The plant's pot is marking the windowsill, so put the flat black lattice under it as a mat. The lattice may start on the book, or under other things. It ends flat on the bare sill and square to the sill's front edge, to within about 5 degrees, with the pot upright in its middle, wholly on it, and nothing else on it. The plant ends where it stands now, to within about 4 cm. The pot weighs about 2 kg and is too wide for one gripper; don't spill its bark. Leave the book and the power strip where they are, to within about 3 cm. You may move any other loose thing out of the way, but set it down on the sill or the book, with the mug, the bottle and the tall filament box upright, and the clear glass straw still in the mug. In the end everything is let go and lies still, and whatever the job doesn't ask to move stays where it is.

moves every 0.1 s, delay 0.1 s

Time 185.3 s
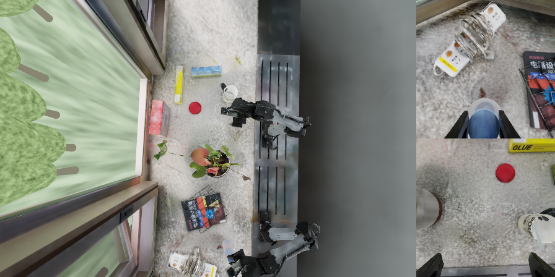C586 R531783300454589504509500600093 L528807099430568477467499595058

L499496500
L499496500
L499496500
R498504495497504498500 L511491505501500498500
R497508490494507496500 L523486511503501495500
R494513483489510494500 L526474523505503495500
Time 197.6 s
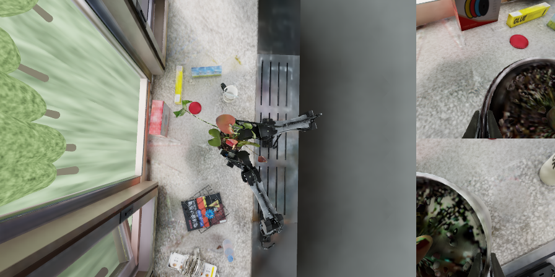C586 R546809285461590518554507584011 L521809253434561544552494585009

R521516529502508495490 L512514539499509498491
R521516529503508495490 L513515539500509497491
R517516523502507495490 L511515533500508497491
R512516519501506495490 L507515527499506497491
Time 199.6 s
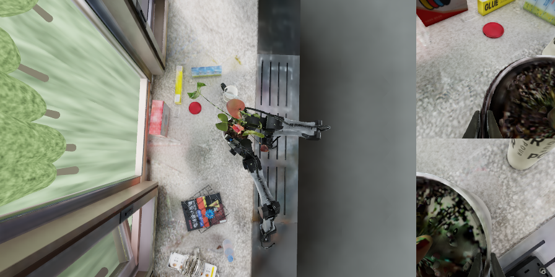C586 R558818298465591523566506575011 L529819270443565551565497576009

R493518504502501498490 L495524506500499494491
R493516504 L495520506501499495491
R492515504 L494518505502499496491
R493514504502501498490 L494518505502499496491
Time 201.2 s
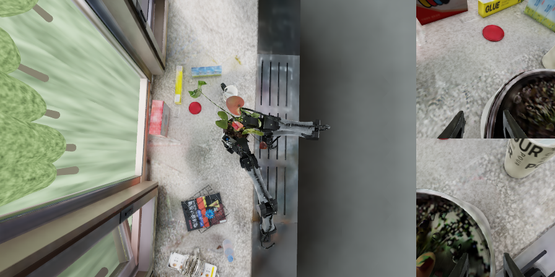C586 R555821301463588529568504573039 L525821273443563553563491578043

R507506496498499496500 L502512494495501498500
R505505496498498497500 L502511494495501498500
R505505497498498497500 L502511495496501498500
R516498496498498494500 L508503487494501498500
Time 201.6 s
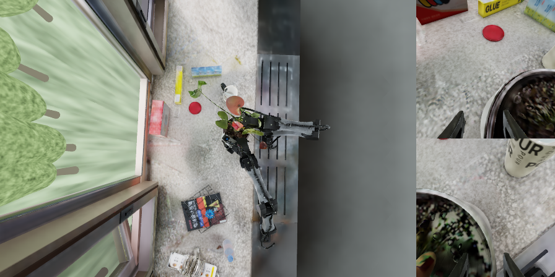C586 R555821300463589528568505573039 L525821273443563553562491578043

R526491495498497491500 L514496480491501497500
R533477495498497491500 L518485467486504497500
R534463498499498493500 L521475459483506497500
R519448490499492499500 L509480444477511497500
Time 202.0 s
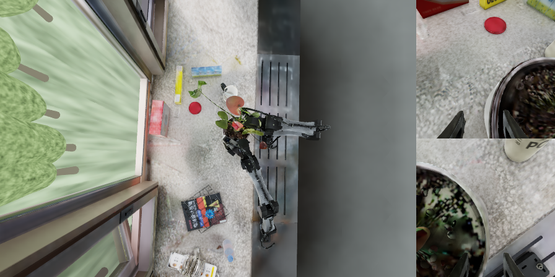C586 R563818297472594521567503574039 L529821266448571547564496577043

R506439481498486503500 L496486434473515497500
R494444464494476504500 L485492423470517497500
R487454454492470502500 L472498412468515497500
R484471445490466498500 L466504404468513496500
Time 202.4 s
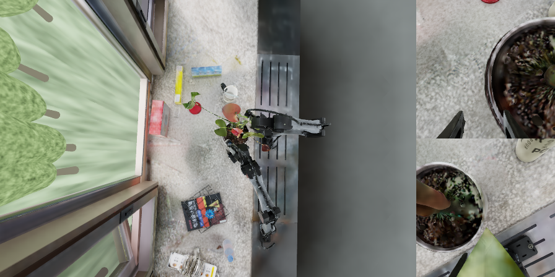C586 R564801287467594508550510586039 L531819253462583541578505563044

R483481442489465496500 L466511399466513494500
R483491440489465495500 L472510410472515492500
R483496439490466495500 L479495431483518492500
R480503439492465496500 L481490440489519491500
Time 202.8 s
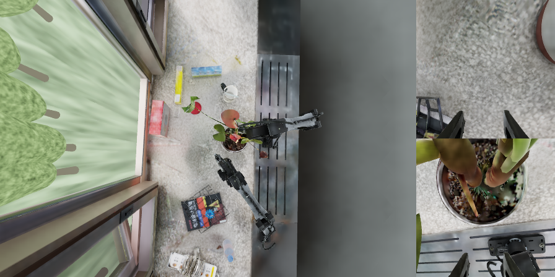C586 R561801268482597487517517597039 L521830218479598506584515552044

R476507439494465498500 L480487442493519491500
R468514442498466502500 L476487442497517491500
R463517444501466507500 L474490439499516491500
R455521449505467513500 L474491440502516491500
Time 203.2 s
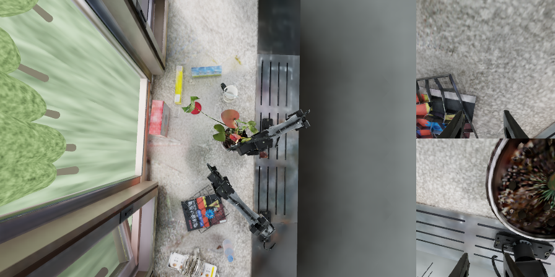C586 R558809250503599483484517597039 L516833196498600496592503540044

R448524451508467517500 L474493442505516492500
R442525455511469522508 L474495442508516493500
R437525456512470525508 L473499442509515494500
R435523457511471527507 L472501441512515496500
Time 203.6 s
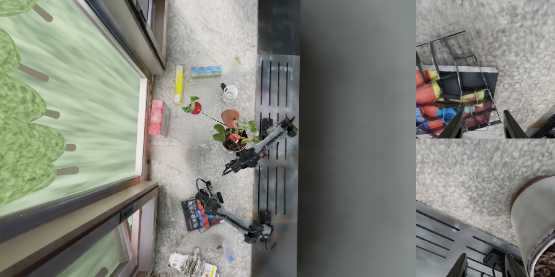C586 R549821236502600495452506588046 L510834174515599498594487532044

R433522456511472528500 L470504441513514498500
R433521454509474526505 L469507440515514501505
R434520452507475524500 L468509440515513504505
R436519450501477519506 L466506439516513509500
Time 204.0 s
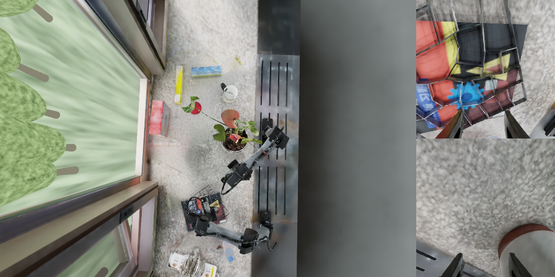C586 R536833224488599505430488571052 L503838151523597509594476525048

R439518449497479515500 L464505438516513514500
R439514448488482509505 L461503436514512519500
R437512448482484503500 L457503434512512524500
R435510454477488500500 L456504434508511527500
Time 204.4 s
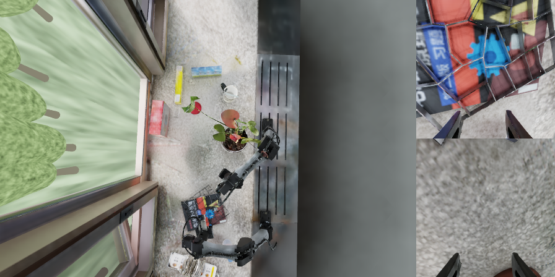C586 R523842210485599498419489558058 L498841129519596522596477517048

R433509461474492499500 L454505433505509530500
R450515470482496502500 L463513455502507525500
R465520474490497505500 L473521477501505520500
R479520476495497506500 L483525498500504513500
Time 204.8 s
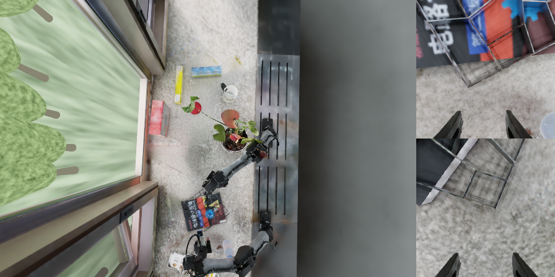C586 R508850205491598482419503558058 L494848111506596527598490515048

R483517475496497506500 L484521510499504511500
R482507479496497507500 L477506506498503512500
R480499484496499508500 L474497501498502513500
R480493487495499508500 L473491496498501513500
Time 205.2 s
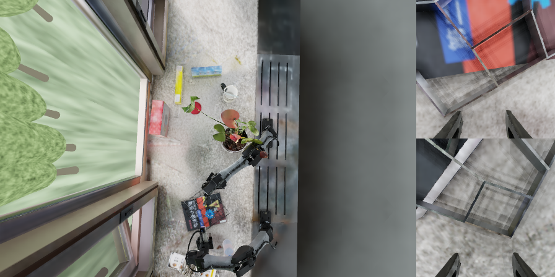C586 R509856202493598482417504556058 L496855115508596529599489512048

R480492488496499508500 L476491495498500512500
R481493488496499508500 L478491495498500511500
R481493489496499508500 L479490496498500511500
R484495492497499507500 L482490496498500509500
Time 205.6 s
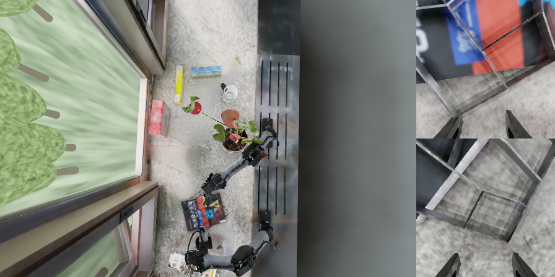C586 R507855200490597480417503556058 L493855115504596528599492512048

R489499496499499504500 L485490497499500507500
R494501499 L489490497499500506500
R497502501 L492491498499500504500
R499501503 L496493499
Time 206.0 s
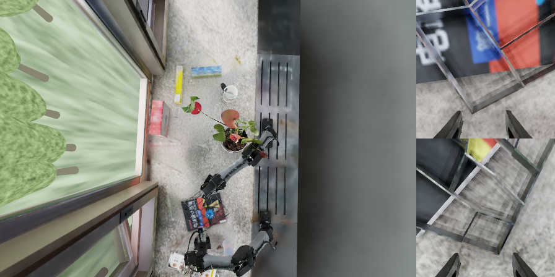C586 R504855198487597478417501555058 L490855114499596527599497512048

R500500502 L498493500
L499494500
L501496500
L502499500
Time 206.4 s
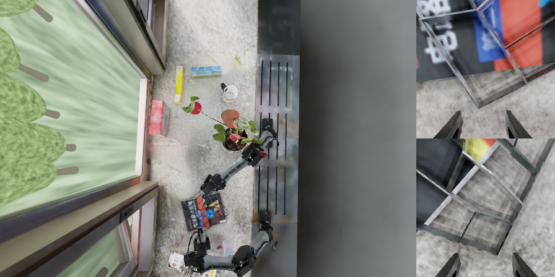C586 R504855198486597478416500555058 L489853114497596527599499512048

L502501500
L502502500
L502502500
L502502500
L502502500
L502502500
L501502500
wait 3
R499499496500501500496 L501501503
R497499492 L501501507
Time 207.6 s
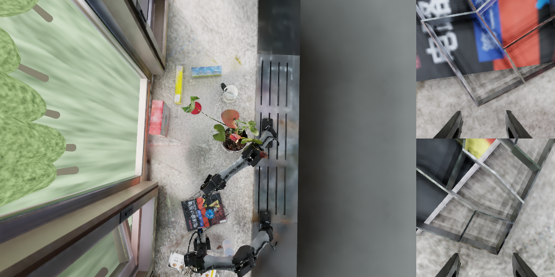C586 R504855198487597479416501555057 L490853114498596527599499512048

R495499487500500500492 L501501511500500500492
R497501485500500500494 L502501515500500500492
R500503486501500499493 L503501515500499500491
R502503487501500499495 L502499514500499501495
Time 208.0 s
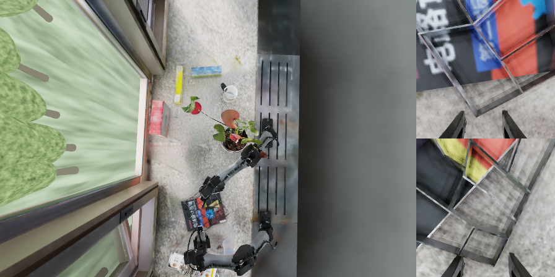C586 R502854194486596478416500554048 L490854118500596527599498510038

R501502488 L500498511
R500501489 L500497510
R500501490 L501498509
R501501490 L502499510
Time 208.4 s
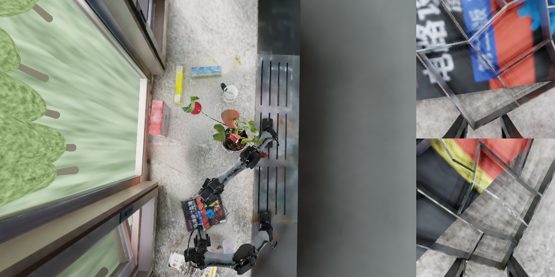C586 R501854193487597480416500554045 L490853119498597526599499512036

R502501490 L502499510
R502501490 L502499510
R502501490 L503499509
R502501490 L503499509
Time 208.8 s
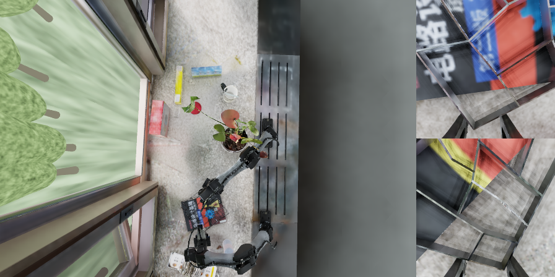C586 R501854193487597481416500555045 L490853119497597525599500512036

R501501490 L503499509
R501501490 L502499509
R501501490 L502500509
R501501491 L503500508503500498500
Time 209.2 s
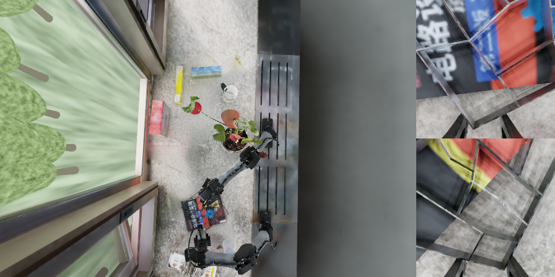C586 R501854193487597481417499556045 L490853119496597524599501512036

R501500491 L503500508503500498500
R501500490497499501500 L503500508503500498500
R501498490497499500500 L503497508503500498500
R500495489497499500500 L504495509503500498500
R500489488497499501500 L504489510503501498500
R500484487496499501500 L504484510503501498500
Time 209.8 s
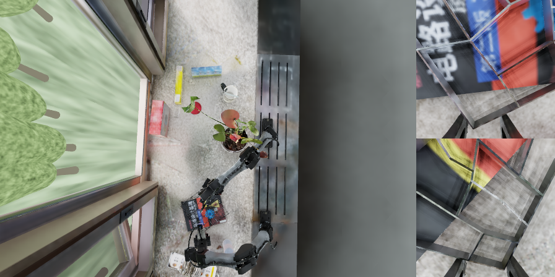C586 R501854193488598483417499556045 L490852119496597524599501513036

R500478487496498502500 L504480510503501498500
R498473486495498503500 L503476509503500498500
R497477485494498503500 L503481508503500498500
R498483485494498503500 L504487508503500498500
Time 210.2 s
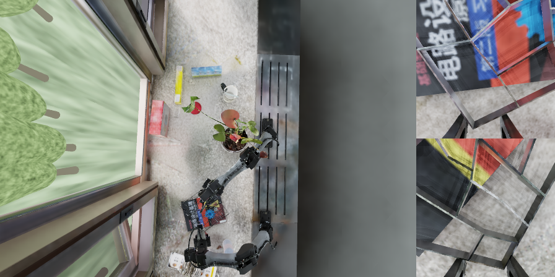C586 R502850194488598484418499557045 L489848120496597524599501513036

R498488485494498503500 L505493508503500498500
R498490485494498503500 L504495508503500498500
R497490485494497503500 L504495507503500498500
R497489484494497503500 L504495507503501498500
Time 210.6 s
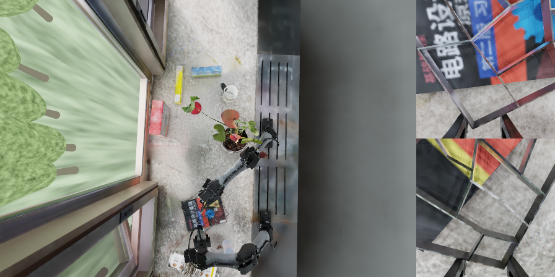C586 R502850194489598485418499557045 L489847120496597524599501513036

R497490485494497503500 L504496507503501498500
R496490485493497503500 L503496507503501498500
R496490485493498504500 L503496507503501498500
R496490484493497504500 L503496507503501498500
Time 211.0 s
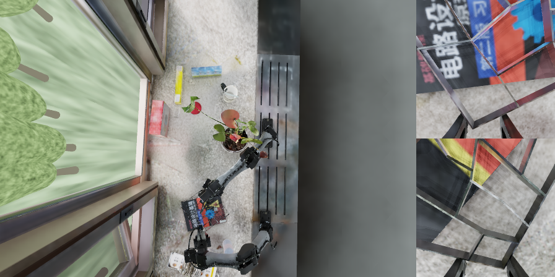C586 R502850194489598485418500557045 L490847120496597524599501513036

R496490485493497504500 L503496507503501498500
R496490485493498504500 L503496507503501498500
R497488486493496503500 L504494508503499498500
R497487488493495503500 L505493510503498499500
R497485490493494503500 L507491512503497499500
R497483492493492504500 L510491514503496499500
R497482496493491504500 L512493517504495499500
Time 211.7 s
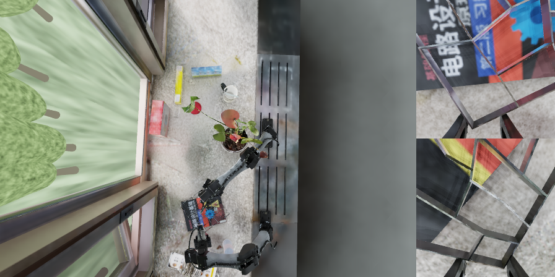C586 R502850194490598486417499556045 L491844120495597523599502516036

R497480499492489504500 L513497520504494499500
R496475501491487505500 L514498523504492500500
R493467503489486506500 L514499523504490501500
R492462506487484507500 L517498525504487502500
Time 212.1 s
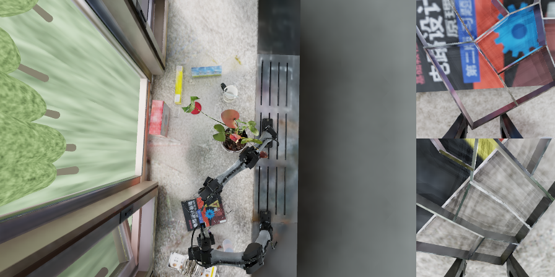C586 R505854200495599489413501549045 L497843126495597523597500522036

R493462507487482507500 L518499527503486503500
R495464510487480507500 L522500532503483503500
R496467512487479506500 L523501534503482503500
R498469514487477505500 L526501538503479502500
